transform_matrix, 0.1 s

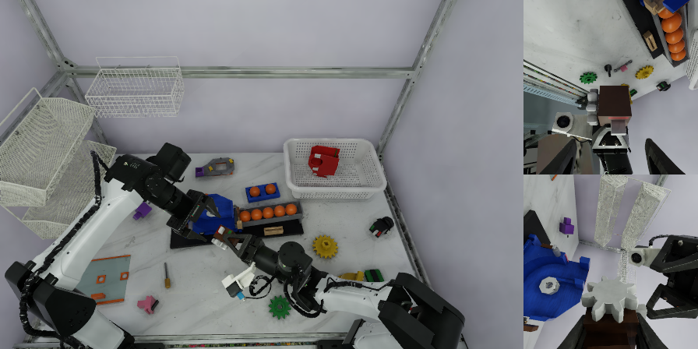R 232 28 214, 50 86 -1, -22 14 96, 40. L 243 75 266, -7 -57 -82, 83 -48 27, 61. Camera -120 -41 891, 65 -2 -76, -2 -100 1
right matrix: -0.834 -0.222 0.505 0.232 0.484 0.145 0.863 0.028 -0.264 0.964 -0.013 0.214; gripper: 0.040
left matrix: 0.547 0.835 -0.065 0.243 0.665 -0.480 -0.571 0.075 -0.508 0.269 -0.818 0.266; gripper: 0.061

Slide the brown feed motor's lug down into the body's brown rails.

right matrix: -0.835 -0.222 0.504 0.232 0.483 0.144 0.864 0.028 -0.265 0.964 -0.013 0.214; gripper: 0.000
left matrix: 0.542 0.838 -0.068 0.241 0.667 -0.478 -0.571 0.068 -0.511 0.264 -0.818 0.256
